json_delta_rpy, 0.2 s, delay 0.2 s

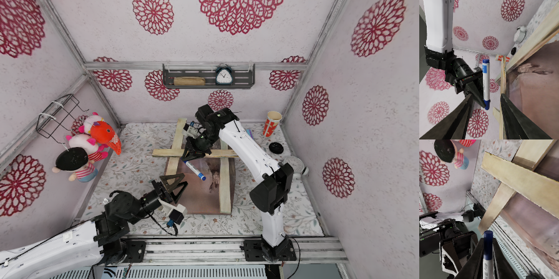R 280 30 274, -21 68 -70, 35 -62 -70, 15. L 184 31 280, 60 -80 2, -12 -11 -99, 45. Camera -59 -61 796, 64 -1 -77, -1 -100 0

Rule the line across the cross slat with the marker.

{"right": {"grip": 0.00}, "left": {"position": {"x": 6.4, "y": -9.1, "z": 1.1}, "rotation": {"roll": -0.1, "pitch": 0.1, "yaw": 0.3}, "grip": 0.49}}
